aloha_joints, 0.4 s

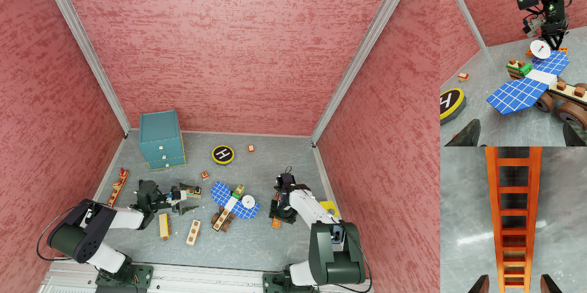R joints 4 87 49 -52 -2 18, 239 -286 44, 1 1 -100, -24 -97 -1, 49. L joints -18 90 21 56 55 30, 270 73 135, 27 -95 -14, -93 -22 -29, 77. Camera -78 -48 896, 63 3 -77, 6 -100 1
[-0.310, 1.579, 0.363, 0.972, 0.963, 0.516, 0.82, 0.074, 1.516, 0.863, -0.902, -0.028, 0.320, 0.52]

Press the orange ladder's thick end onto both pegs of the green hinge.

[-0.310, 1.579, 0.363, 0.972, 0.963, 0.516, 0.82, 0.073, 1.571, 0.828, -0.821, -0.029, 0.317, 0.53]
